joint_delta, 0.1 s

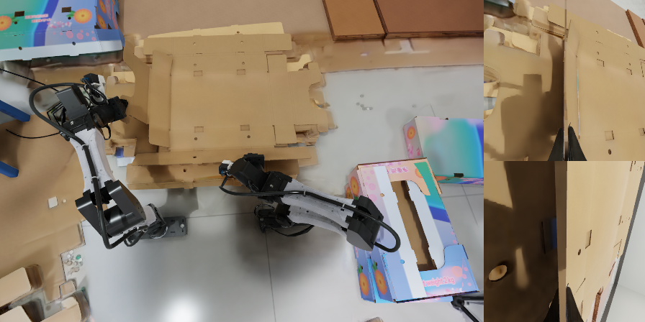R joints 57 46 24 -30 41 -47, 208 -116 125, 80 4 -59, 60 -3 80, 3. L joints 24 79 68 -36 36 0, 375 290 245, 74 -31 -59, -3 -90 43, 3. Camera -151 -29 1017, 36 -6 -93, -8 -100 3

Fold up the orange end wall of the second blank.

R500500500500500500497 L494500501502498497497
